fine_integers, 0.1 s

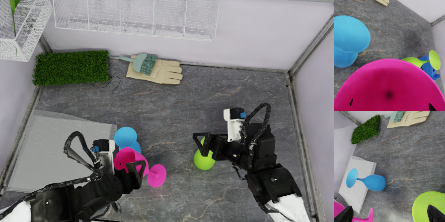R 289 -142 244, 57 62 -54, 27 -76 -59, 90. L 186 74 230, 69 -41 -60, -2 -83 55, 79. Camera 14 -29 913, 47 2 -88, 8 -100 2
28893,-14207,24437,-22778,-577,-8618,9019,18595,7368,23041,23905,2705,9623,7907

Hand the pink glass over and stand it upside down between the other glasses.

30076,-13079,27421,-21073,454,-8277,9080,20697,5516,25740,21722,2558,8583,6698
